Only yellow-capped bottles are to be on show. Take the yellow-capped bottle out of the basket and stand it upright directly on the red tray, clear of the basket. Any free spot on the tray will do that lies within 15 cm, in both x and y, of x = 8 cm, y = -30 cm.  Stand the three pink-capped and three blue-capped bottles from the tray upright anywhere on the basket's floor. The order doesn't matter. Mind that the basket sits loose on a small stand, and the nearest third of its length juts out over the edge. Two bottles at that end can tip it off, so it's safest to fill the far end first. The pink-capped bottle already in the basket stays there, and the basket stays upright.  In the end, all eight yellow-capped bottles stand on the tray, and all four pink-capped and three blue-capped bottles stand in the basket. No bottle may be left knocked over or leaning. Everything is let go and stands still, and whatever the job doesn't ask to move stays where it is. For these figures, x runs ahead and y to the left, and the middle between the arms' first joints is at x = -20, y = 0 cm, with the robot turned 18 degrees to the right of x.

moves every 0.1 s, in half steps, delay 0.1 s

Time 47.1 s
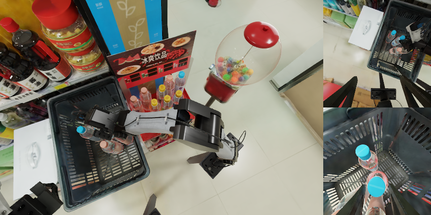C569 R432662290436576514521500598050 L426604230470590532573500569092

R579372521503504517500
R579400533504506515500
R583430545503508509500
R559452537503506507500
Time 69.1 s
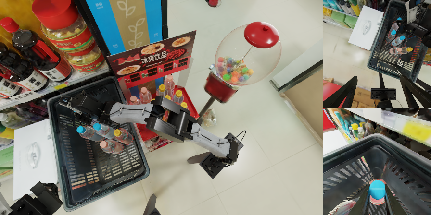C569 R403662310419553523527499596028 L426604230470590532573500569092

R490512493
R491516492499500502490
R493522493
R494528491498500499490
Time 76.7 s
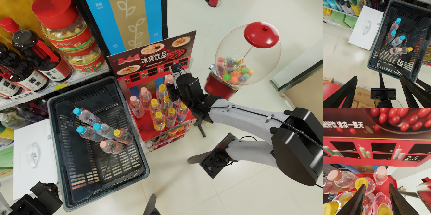C569 R512649339465555575590500543050 L426604230470590532573500569092

R512504522502506501500
R512502515
R511498509
R507492507
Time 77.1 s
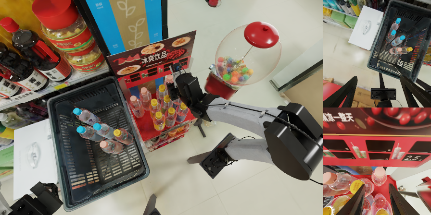C569 R512651341466555576591500541050 L426604230470590532573500569092

R507490507
R507490507
R506490506
R504490505
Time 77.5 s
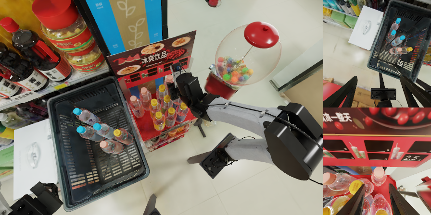C569 R513651342467556576591500540050 L426604230470590532573500569092

R504490505
R504490505
R504492505
R504490505
R502492504
R502490504
R502490504
R501490503
R501492503
R501492503
R501492503
R501490503
R501492503
R501492503
R501492503
R501492503
R501492503
R499492502
R499492502
R499492502
R495500511
R491510521
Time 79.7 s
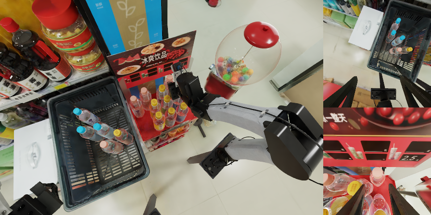C569 R514650342467555577592500539050 L426604230470590532573500569092

R487520527
R486524529
R484514528503498499500
R482504527
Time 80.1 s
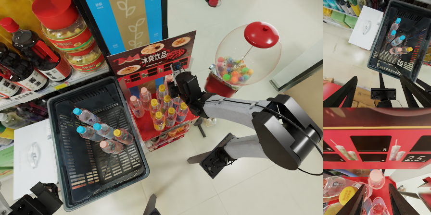C569 R513654346468555577592500538050 L426604230470590532573500569092

R486504522
R489500517
R487500516
R486500517
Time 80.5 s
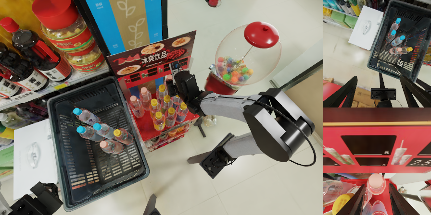C569 R512656348468555577592500538050 L426604230470590532573500569092

R487504520
R488504518
R489500512
R490498508
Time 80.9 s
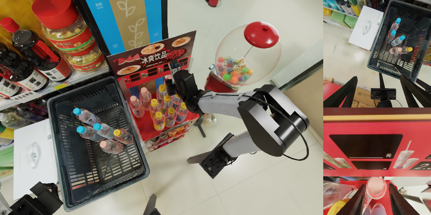C569 R511657350468555577592500538050 L426604230470590532573500569092

R490494508
R490496508
R491496506
R491496506
R491494506
R491496506
R491494506
R491494506
R491494506
R491496506
R491494506
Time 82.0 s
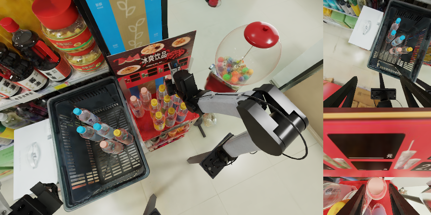C569 R511657350468555577592500538050 L426604230470590532573500569092

R494496506
R494498506
R494498506
R494498506
R495498504
R495498504
R495498504
R495498504
R495498504
R495498504
R496498502
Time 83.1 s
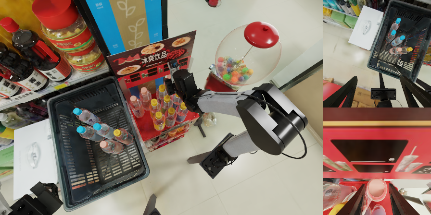C569 R510657351468554578592500539050 L426604230470590532573500569092

hold
hold
hold
R499500502500500500462
R500500500500500500462
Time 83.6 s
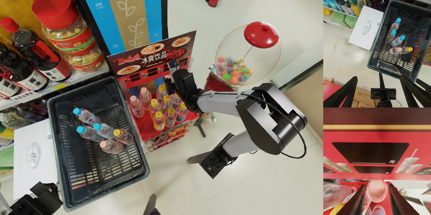C569 R510657351467554578592500539040 L426604230470590532573500569092

R500500500500500500483
R500500500500500500485
R500500500499500502485
R500500500500500500485
R494466508507502507490
R492434516514504512490
R507436504511504509490
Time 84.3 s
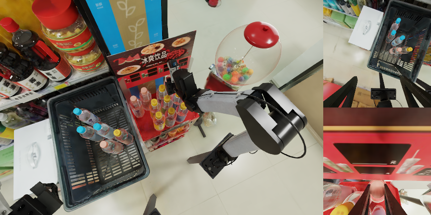C569 R510657351467554577592500539028 L426604230470590532573500569092

R522438493509506508490
R544420488511510509490
R562408483512514511490
R567376494517518511490
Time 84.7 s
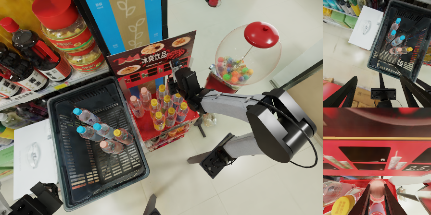C569 R514653349469556577593499538028 L426604230470590532573500569092

R560352504520520513490
R550330512520518513490
R527348520523514515490
R524330521528514516490
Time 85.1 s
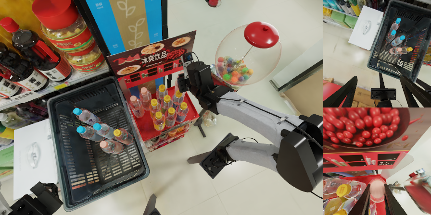C569 R524641347475558578595499531028 L426604230470590532573500569092

R522322510523512513490
R520352506518510512490
R517332507524510514490
R500324500520504513490
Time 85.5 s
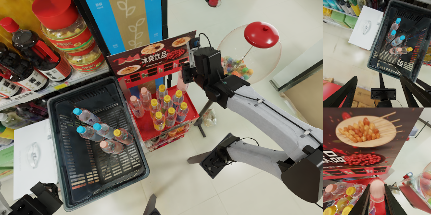C569 R526625348477557579596499529028 L426604230470590532573500569092

R499354497518504512490
R486344496522500514490
R463348483517492511490
R436342470515484510490
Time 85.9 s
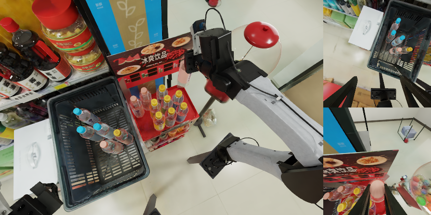C569 R526609347476556579596499530028 L426604230470590532573500569092

R418362468517478514490
R422390463517478514490
R431418459512480511490
R453438469509486508490
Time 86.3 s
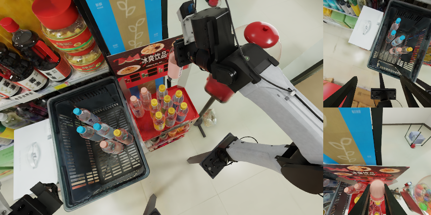C569 R512594342464553576590500543028 L426604230470590532573500569092

R452438468511486509490
R443434462511484512490
R430430454511480512490
R449436464511486512490
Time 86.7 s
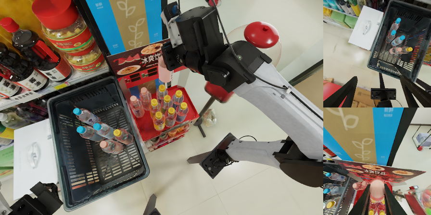C569 R502592337456555571585500553028 L426604230470590532573500569092

R451440465511488512490
R446440462509486511490
R432436455508482513490
R451438465510486514490
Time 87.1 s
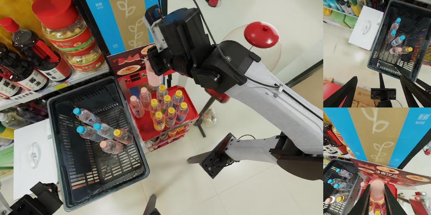C569 R491590331449555566579499562028 L426604230470590532573500569092

R451440465510488514490
R444438461510486514490
R432434455509484516490
R452438464507488514490
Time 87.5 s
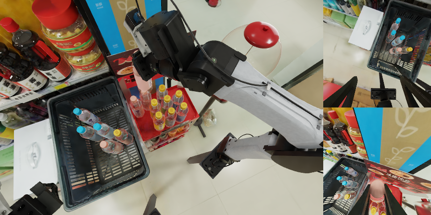C569 R481589326442554561572500569028 L426604230470590532573500569092

R453440466507488514490
R445438464507488514490
R431436456507484514490
R449442461507488514490
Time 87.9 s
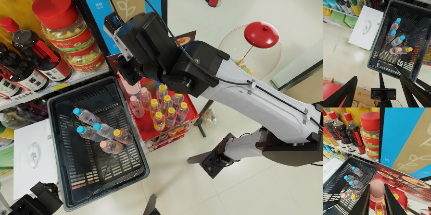C569 R470588321437554555566500575028 L426604230470590532573500569092

R450444467507490514490
R443442470507490514490
R428438467508488517490
R449442471507492514490
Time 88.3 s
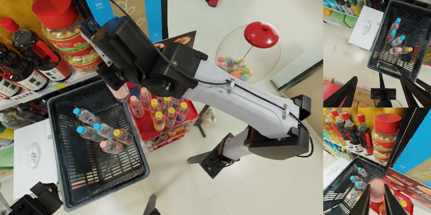C569 R459587317432554550560500580028 L426604230470590532573500569092

R449454476507492514490
R444456480506492516490
R429462480508492517490
R447456479507494519490
